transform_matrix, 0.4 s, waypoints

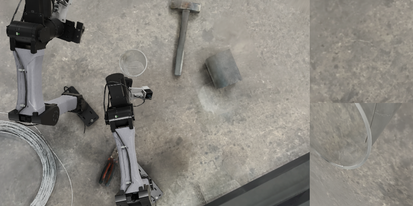R 226 158 218, 28 51 -81, -70 -47 -54, 12. L 218 406 312, 39 23 -89, 50 -86 0, 92. Camera 241 -27 1134, 3 4 -100, 76 -65 0
right matrix: 0.653 -0.702 0.284 0.226 -0.724 -0.469 0.506 0.158 -0.222 -0.536 -0.815 0.218; gripper: 0.012
left matrix: 0.771 0.502 0.391 0.218 0.446 -0.865 0.231 0.406 0.454 -0.003 -0.891 0.312; gripper: 0.092

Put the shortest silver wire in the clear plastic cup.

right matrix: 0.648 -0.692 0.319 0.216 -0.729 -0.440 0.525 0.149 -0.223 -0.572 -0.789 0.232
left matrix: 0.772 0.502 0.391 0.218 0.446 -0.865 0.230 0.405 0.453 -0.003 -0.891 0.312
